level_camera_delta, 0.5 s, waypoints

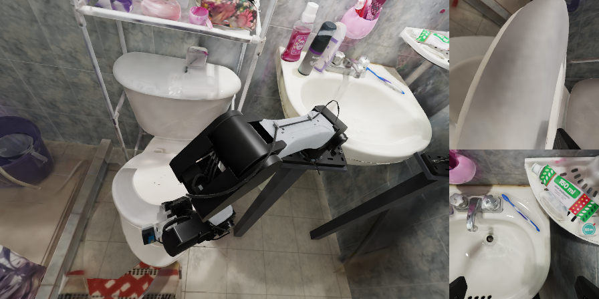R 696 135 595, 0 88 47, 100 0 -1, 95. L -60 675 217, -61 70 38, -26 -63 73, 54. Camera 449, 14 81 56, 99 -17 0

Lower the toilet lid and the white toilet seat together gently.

R500500500 L505609475519498484522
